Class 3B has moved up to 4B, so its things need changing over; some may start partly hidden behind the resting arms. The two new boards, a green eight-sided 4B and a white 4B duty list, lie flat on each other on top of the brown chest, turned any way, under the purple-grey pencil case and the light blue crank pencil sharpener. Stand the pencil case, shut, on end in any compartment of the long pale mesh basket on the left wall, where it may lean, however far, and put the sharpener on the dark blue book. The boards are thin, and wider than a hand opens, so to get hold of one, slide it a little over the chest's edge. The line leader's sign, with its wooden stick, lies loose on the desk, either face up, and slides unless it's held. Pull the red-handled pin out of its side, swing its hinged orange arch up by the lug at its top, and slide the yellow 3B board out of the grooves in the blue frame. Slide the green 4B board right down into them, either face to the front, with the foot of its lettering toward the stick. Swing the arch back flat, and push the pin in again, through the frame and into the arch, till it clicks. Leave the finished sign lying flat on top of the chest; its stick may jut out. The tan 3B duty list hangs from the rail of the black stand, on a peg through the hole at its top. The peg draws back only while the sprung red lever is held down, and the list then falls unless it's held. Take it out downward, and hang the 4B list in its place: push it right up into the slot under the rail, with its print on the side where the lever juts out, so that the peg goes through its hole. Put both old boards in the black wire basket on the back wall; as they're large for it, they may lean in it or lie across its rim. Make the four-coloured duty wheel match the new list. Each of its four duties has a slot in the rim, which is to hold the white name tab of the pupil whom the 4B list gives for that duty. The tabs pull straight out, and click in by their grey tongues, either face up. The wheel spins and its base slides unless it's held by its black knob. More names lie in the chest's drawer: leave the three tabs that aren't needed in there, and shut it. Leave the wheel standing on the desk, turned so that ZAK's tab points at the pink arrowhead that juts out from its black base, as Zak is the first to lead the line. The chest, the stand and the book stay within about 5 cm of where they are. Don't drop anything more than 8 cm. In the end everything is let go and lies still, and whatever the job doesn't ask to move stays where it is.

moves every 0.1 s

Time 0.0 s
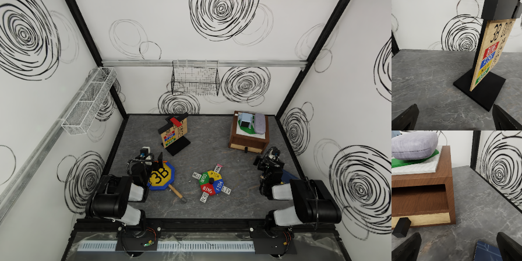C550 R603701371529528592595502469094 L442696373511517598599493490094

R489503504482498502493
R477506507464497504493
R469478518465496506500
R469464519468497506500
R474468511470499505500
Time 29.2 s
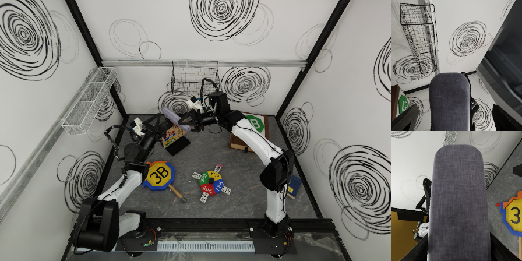C550 R483633369403519484512593536063 L464630377546460579488409461094

L507502517
L507502514
L507499514
L504502511
L503505511497499499500
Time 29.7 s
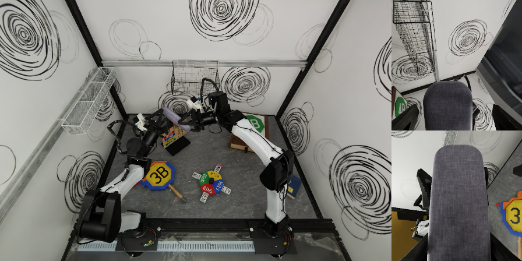C550 R483633369403519484512592537063 L466628381547460578487409461094

L503506512497499499500
L505505513497499500500
L505506513497499500500
L505506513496499500500
L503508511496499500500
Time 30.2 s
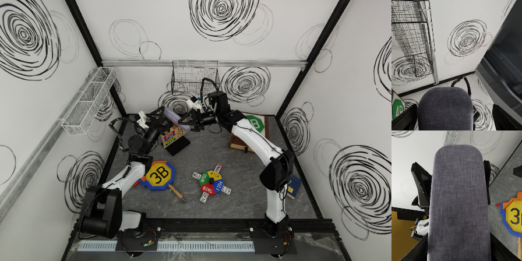C550 R483633369403519484512592537063 L468626383547459578487409460094

L502509510496499500500
L501511508496499500500
L501511508496499500500
L501511507496499500500
L501510507496499500500
L502511507496499500500
L502510506497500500500
L502510506497500500500
L501510506497500500500
L501509506497500500500
L501509506
L501509505
L501509505
L501509506
L501509505
L501509505
L501509506
L501509505
L501509505
L501509505
L501509506
L501509505
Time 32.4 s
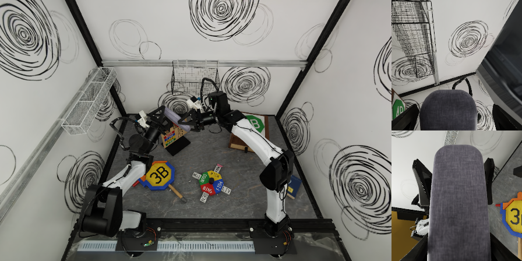C550 R483633369403519484512592537063 L468627384547460579487409461094

L501508505
L501506504
L501506504
L501506504498500500495
L501506504498500500495
L501506504498500500490
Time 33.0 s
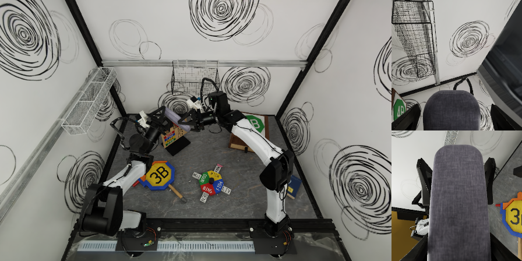C550 R483633369403519484512592537063 L468628385547461579487408462088

L500505503498500500490
L500503501499500500490
L500501500499500500490
L500501500499500500490
L500501500499500500490
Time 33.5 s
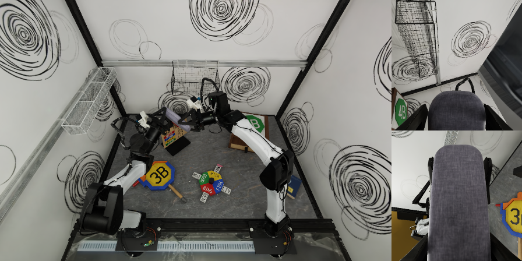C550 R483633369403519484512592537063 L468628385547462580487408463070

L500501500500500500490
L500500500500500500490
L500501500500500500490
L500501500500500500490
L500501500500500500495
